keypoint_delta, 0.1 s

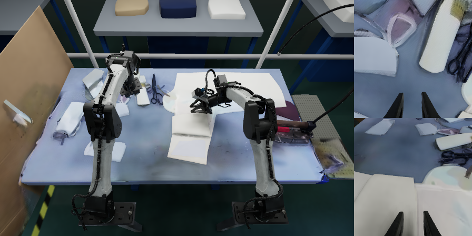R 89 760 576, -88 48 -7, -9 -1 100, 26. L -215 711 619, -8 98 21, 89 -3 46, 24. Camera 825, 1 83 56, 100 -1 0

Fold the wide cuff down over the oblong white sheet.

R494538504494487500494489491 L473518509500503491491500488
